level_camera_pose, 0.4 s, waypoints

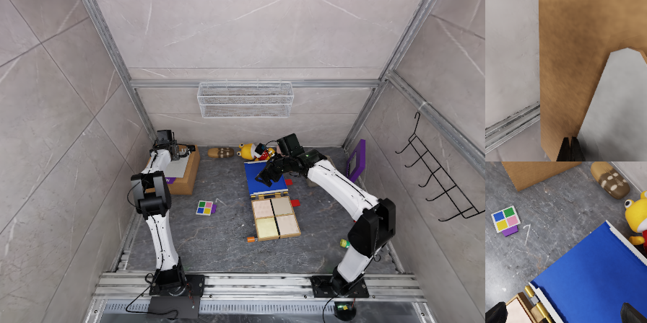R 84 654 501, -57 74 36, 53 0 85, 92. L -370 764 725, -18 70 69, 11 71 -70, 0. Camera 892, 0 76 65, 100 0 0
R521664375443574536553500585092 L407691431482570569511571430000

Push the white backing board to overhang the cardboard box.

R521664375443574536553500585093 L406694424482573566511568427000
